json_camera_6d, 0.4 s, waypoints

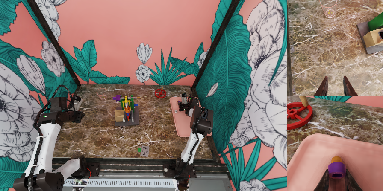R 323 70 1096, -23 -27 94, 97 -18 18, 25. L -393 122 777, 9 8 99, 98 16 -10, 27. Camera 910, 2 -63 -78
{"right": {"position": [0.323, 0.070, 1.096], "rotation": [-0.125, -0.946, -0.300, 0.966, -0.184, 0.180], "gripper": 0.025}, "left": {"position": [-0.393, 0.122, 0.777], "rotation": [0.164, -0.985, 0.062, 0.982, 0.157, -0.100], "gripper": 0.027}}

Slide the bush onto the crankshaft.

{"right": {"position": [0.324, 0.052, 1.074], "rotation": [-0.125, -0.946, -0.300, 0.966, -0.184, 0.180], "gripper": 0.000}, "left": {"position": [-0.393, 0.122, 0.777], "rotation": [0.164, -0.984, 0.062, 0.982, 0.157, -0.100], "gripper": 0.027}}
